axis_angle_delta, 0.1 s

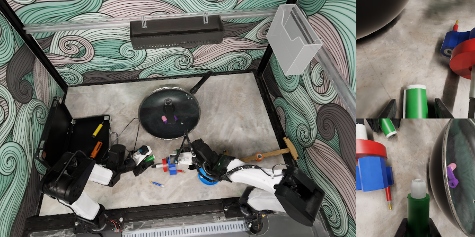R 238 -70 95, 58 47 -66, 78 -11 62, 20. L 250 98 13, 37 -74 -56, -89 -45 -1, 42. Camera -116 -31 968, 52 -2 -86, -9 -100 -3

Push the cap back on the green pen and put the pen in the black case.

right rotation: 0.78 -0.62 0.05 0.1; gripper: 0.0
left position: -0.4 0.4 -0.7; rotation: 0.78 0.57 0.26 1.8; gripper: 3.8
